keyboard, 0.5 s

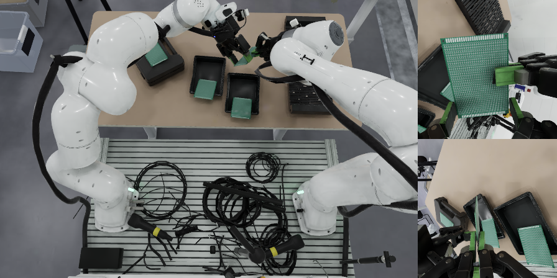R 172 938 688, -51 77 39, 58 64 -51, 3. L 124 962 663, 59 64 -49, 49 -77 -41, 80. Camera 1148, 0 94 35, 100 1 0

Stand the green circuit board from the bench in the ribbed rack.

R> d10 f1 s4 k1 e1 x3 L> a21 r13 w11 i2 q2 j3 z2
